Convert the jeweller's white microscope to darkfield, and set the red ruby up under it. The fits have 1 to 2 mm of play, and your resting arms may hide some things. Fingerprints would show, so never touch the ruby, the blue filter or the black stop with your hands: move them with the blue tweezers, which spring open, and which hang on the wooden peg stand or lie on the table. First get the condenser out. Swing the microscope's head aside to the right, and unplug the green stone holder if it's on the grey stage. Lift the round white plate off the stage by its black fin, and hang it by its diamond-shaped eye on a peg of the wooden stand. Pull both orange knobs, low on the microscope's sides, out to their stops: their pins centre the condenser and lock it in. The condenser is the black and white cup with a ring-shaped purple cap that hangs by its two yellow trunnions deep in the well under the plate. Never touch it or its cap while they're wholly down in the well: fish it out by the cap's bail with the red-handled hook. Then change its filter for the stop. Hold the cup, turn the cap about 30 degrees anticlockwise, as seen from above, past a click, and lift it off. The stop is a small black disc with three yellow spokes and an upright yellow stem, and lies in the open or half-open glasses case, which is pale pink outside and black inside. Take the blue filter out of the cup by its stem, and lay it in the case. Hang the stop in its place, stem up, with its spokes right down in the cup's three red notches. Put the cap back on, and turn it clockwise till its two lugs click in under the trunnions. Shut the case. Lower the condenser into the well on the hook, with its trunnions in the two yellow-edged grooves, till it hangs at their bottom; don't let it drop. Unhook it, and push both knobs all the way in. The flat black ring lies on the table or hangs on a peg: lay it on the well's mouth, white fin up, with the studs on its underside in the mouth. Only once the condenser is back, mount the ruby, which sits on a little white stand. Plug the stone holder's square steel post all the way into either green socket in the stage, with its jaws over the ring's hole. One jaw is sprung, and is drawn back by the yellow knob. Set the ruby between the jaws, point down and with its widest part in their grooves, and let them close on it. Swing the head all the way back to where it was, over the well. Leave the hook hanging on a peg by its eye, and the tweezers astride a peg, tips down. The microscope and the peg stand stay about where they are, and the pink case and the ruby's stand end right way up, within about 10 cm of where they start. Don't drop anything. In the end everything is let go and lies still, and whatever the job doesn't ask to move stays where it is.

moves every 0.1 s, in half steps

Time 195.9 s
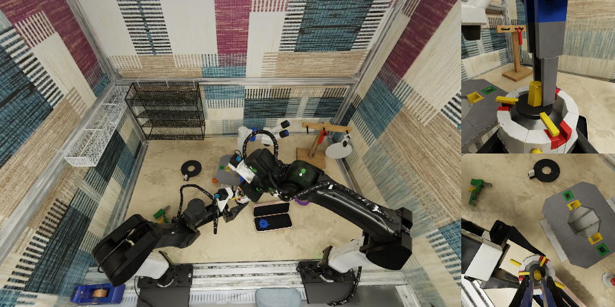C551 R510649337454580540562496578017 L512673337589501545545500411056

R500478500
R501482502
R501484502
R501484502504500505500
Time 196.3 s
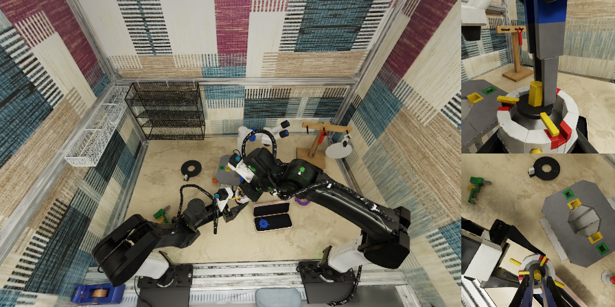C551 R510649337455580539562496578017 L512673337589501545545500411056

R501484502
R501484502
R498484501
R498484501
R498484501
R498486501
R498486501
R498486501
R498488501
R498490501
